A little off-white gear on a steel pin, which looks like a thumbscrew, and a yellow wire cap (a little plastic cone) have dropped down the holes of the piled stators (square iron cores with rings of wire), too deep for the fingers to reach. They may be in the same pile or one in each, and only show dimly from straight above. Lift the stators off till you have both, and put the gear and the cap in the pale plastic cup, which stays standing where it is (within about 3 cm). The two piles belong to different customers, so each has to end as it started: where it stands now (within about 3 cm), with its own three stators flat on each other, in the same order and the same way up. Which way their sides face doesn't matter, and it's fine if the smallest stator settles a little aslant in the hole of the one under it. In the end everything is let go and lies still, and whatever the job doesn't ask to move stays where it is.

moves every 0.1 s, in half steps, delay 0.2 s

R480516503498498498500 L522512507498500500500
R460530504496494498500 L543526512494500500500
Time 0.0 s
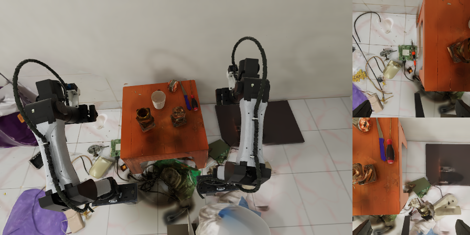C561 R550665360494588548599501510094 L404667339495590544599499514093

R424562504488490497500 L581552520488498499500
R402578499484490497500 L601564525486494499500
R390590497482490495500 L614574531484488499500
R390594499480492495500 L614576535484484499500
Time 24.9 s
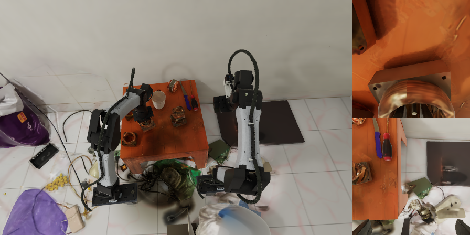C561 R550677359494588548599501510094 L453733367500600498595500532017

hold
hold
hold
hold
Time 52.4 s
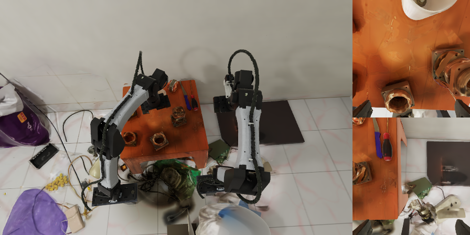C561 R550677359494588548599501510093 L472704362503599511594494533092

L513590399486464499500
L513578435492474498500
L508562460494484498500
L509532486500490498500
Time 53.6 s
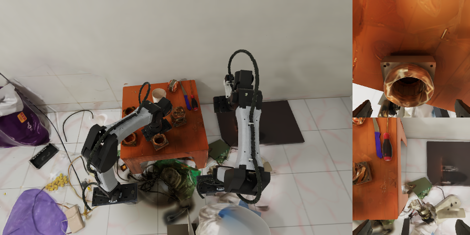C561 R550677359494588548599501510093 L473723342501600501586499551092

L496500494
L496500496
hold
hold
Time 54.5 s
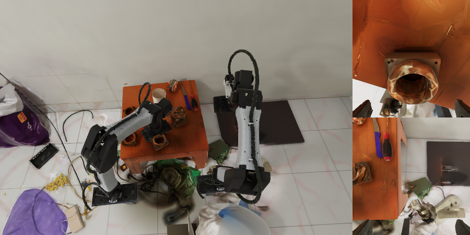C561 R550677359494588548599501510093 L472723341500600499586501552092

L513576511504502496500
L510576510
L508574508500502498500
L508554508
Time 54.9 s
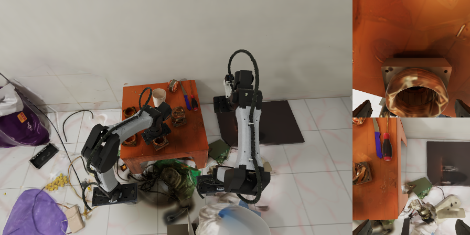C561 R550677359494588548599501510093 L472732340500600499586500552092

L508534508500502500500
L506520508
L504518506
L504518504
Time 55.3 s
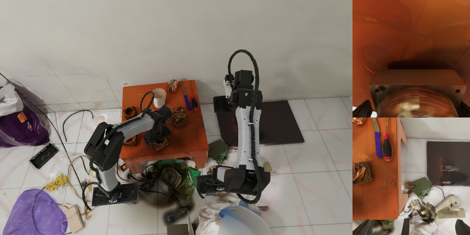C561 R550677359494588548599501510093 L472736340501600499586500552092

L504518504
L504518504
L504518504
L502516504498502502460
L502510502500500500460
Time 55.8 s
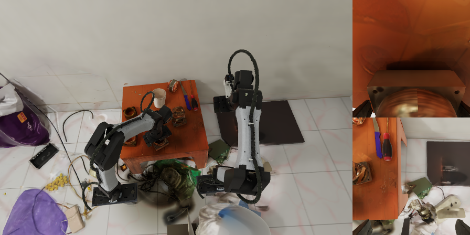C561 R550677359494588548599501510093 L472737340501600499586500551092

L498504498498500502460
L494504496498500502460
L492476492496500504460
L492448490496500504490
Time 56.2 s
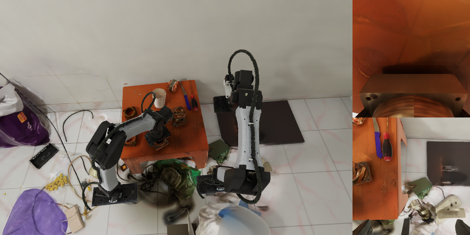C561 R550677359494588548599501510093 L472738340500600498586500551077

L486414501496504504490
L483382515498506502490
L463392562504520498490
L441414595506532494490
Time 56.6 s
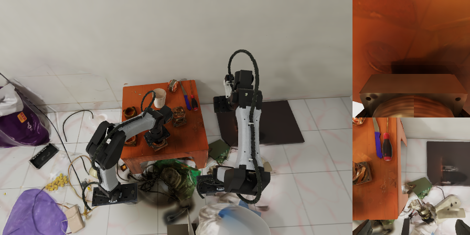C561 R550677359494588548599501510093 L472733339497600494587505549077

L410444619506542496490
L400468625502552500490
L423492604504552500490
L446502585506548500490
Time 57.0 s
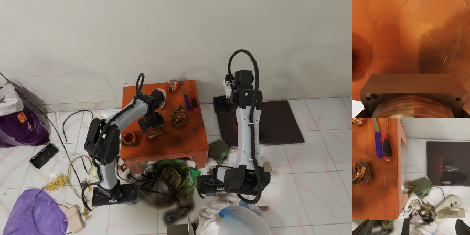C561 R550677359494588548599501510093 L461725357500600497593501538077

L472510549508534498490
L492512532510522498490
L501514524512512495490
L501522518512506495490
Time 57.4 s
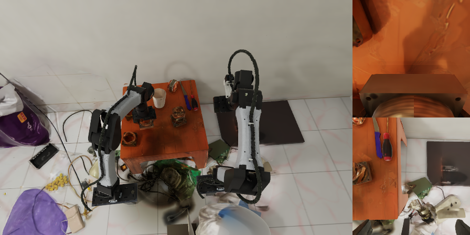C561 R550677359494588548599501510093 L454732366499600495598502521077

L496528510508502498490
L496528506504502498490
L499510512506500498490
L498502510
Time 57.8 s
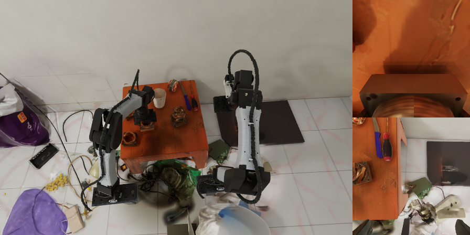C561 R550677359494588548599501510093 L454738365499600495598502518077

L498502510
L498502510
L498502510
L496502510
L498502510
L500502510
L500502510
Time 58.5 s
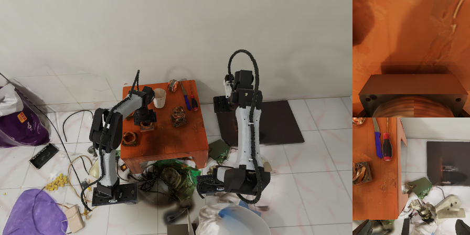C561 R550677359494588548599501510093 L454738365499600496598501518077

L500502510
L500502510
L502502510
L500502510
L500502506502500500517
L498502502502500500517
L498474498500500500515
L496444490
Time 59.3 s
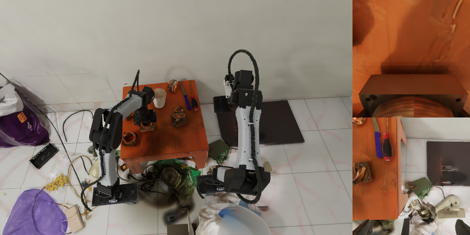C561 R550677359494588548599501510093 L454738366500600497598501518092

L493396488
L494356490
L479362477502506500500
L462386456504510498500
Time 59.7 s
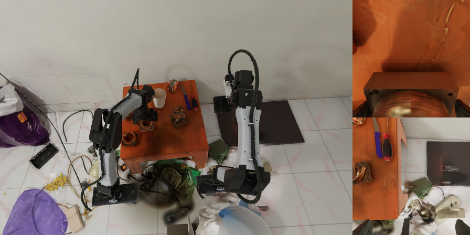C561 R550677359494588548599501510093 L454732367500600497598501518092

L428428409500518500500
L404458380496522502500
L400476379496528502500
L411482396502530500500
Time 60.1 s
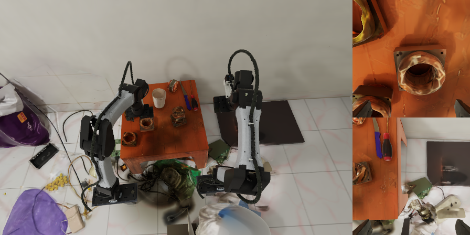C561 R550677359494588548599501510093 L446720357500600499599500511092

L441500433504526500500
L464520456502518500500
L487514485502512500500
L494502496502506500500
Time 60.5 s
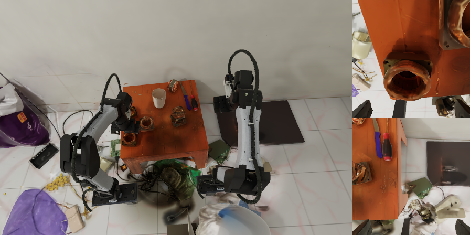C561 R550677359494588548599501510093 L434722342500600497600500500092

L496488504
L494486502
L494486498
L494486496
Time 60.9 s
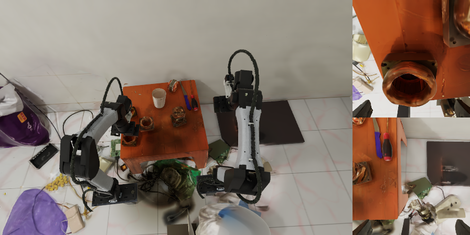C561 R550677359494588548599501510093 L434724342500600498600500497092

L496486496
L498486498
L498486498
L498488500
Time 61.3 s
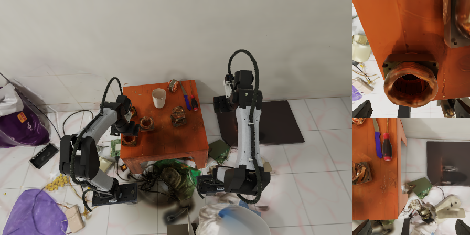C561 R550677359494588548599501510093 L434724342500600497600500498092

L500492502
hold
hold
hold
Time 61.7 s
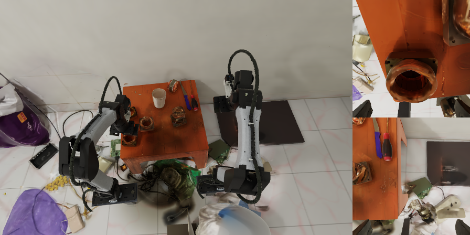C561 R550677359494588548599501510093 L433722342500600498600500498092

hold
L498522508504498500500
L499542514506496500500
L498568510
L496586506
L496586502
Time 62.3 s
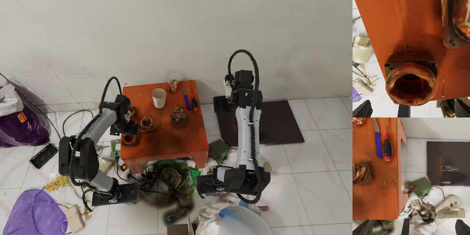C561 R550677359494588548599501510093 L433725342501600500600499498092

L496578500498498500500
L498552500
L498534500498498500500
L498524498
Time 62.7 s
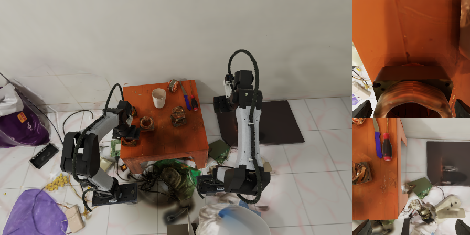C561 R550677359494588548599501510093 L433734342500600499600500498092

L498522494
L498522494
L498522492
L498520492
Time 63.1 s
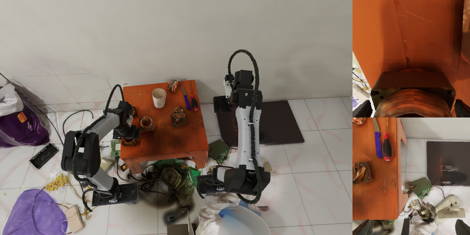C561 R550677359494588548599501510093 L433735342501600500600499498092

L500512492
L500504498498500500460
L500502500500500500460
L500502494498500500460
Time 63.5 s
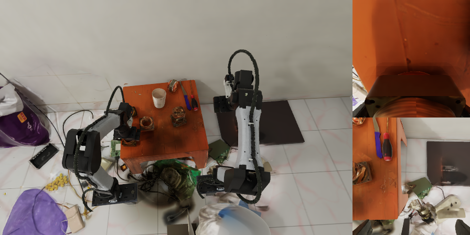C561 R550677359494588548599501510093 L433737341501600498600499499074

L500500490496500500460
L499470488494500502460
L499438486494500502490
L504388496
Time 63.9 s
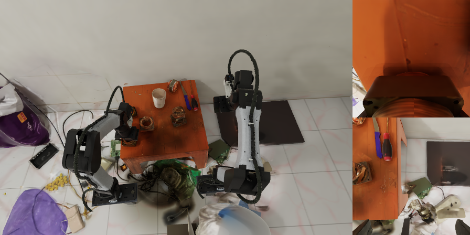C561 R550677359494588548599501510093 L433737341500600498600499499074

L510342510500498500490
L524336533508494500490
L532352535508492500490
L552398542502486500490
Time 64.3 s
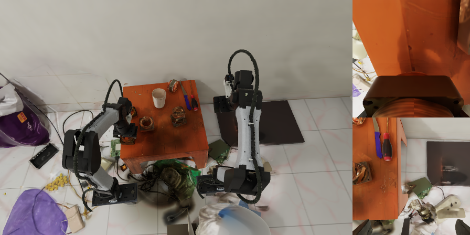C561 R550677359494588548599501510093 L433723345500600496600500501074

L569438553496484500490
L586474578496478500490
L595486598502474500490
L574496577506478500490
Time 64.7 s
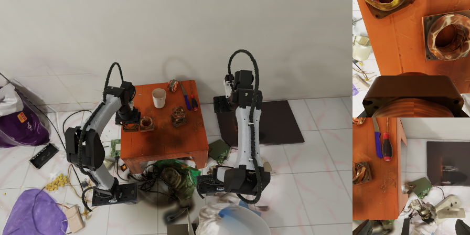C561 R550677359494588548599501510093 L443713356500600496600501507074

L548504546506484498490
L521494511504490498490
L510482502504494498490
L510474504506496498490
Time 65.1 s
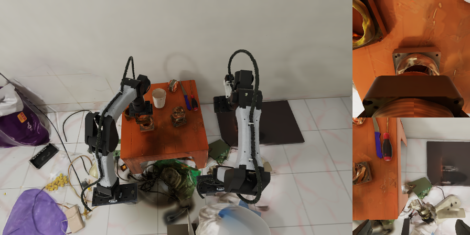C561 R550677359494588548599501510093 L452719366499600496599501515074

L508474504506498498490
L508474504506500498490
L508474504506500498490
L508474504506500498490
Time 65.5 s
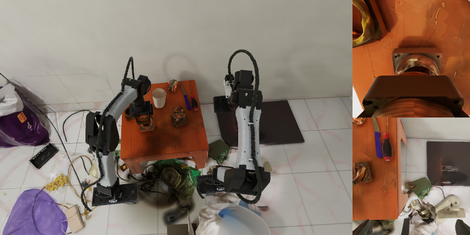C561 R550677359494588548599501510093 L452719366499600496599501517074

L506474504
L506476502
L504480500
L504484498
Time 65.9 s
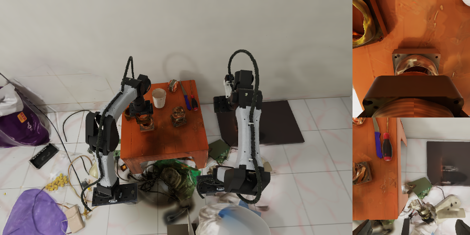C561 R550677359494588548599501510093 L452717367500600497598501518074

L502486498
L502488500
L502490500
L502494500
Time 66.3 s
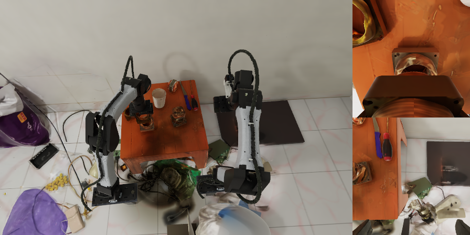C561 R550677359494588548599501510093 L452716366500600497598501517074

hold
hold
hold
hold
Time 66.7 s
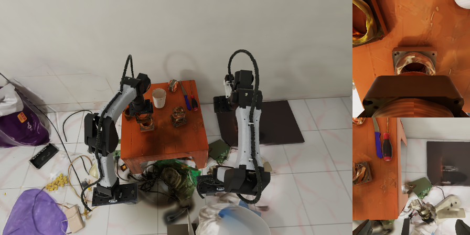C561 R550677359494588548599501510093 L453715366500600498599500517074

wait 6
L506520502502500500490
L512536501
L510552500
L506558500
L500552502
L498544502500500500490
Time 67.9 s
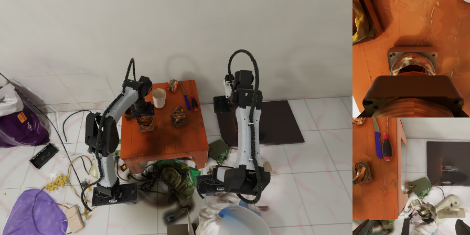C561 R550677359494588548599501510093 L454721365500600498599501516074

L498526504
L498516504
L498514502
L496514498
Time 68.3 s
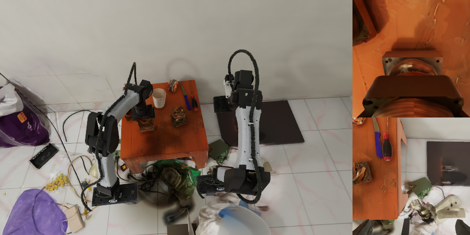C561 R550677359494588548599501510093 L454725365500600499599500517074

L496512496
L496512496
L496512492496500502520
L494510490494500502520
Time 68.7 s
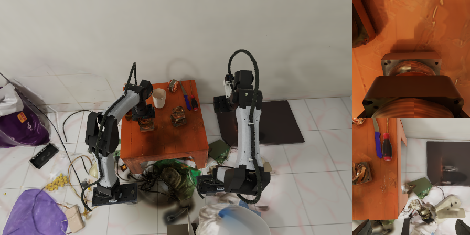C561 R550677359494588548599501510093 L454725365500600499599500517074

L494478490494500502518
L493450486492500502500
L492406492494500502500
L488380493494500502500
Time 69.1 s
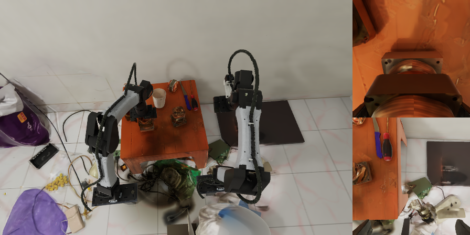C561 R550677359494588548599501510093 L454723365500600498599500517092

L456404510492490502500
L425442524490480502500
L386508550486470503500
L367562574484464503500
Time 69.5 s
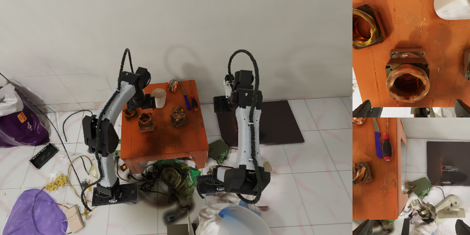C561 R550677359494588548599501510093 L452702371503600507598496520092

L387622570482470503500
L413650556484478503500
L451638526486490501500
L479620511486498501500
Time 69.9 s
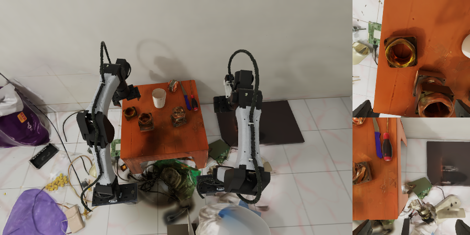C561 R550677359494588548599501510093 L431710381501600503592498540092

L492588504490502500500
L496564504492502500500
L498552502492502500500
L498546500490502500500
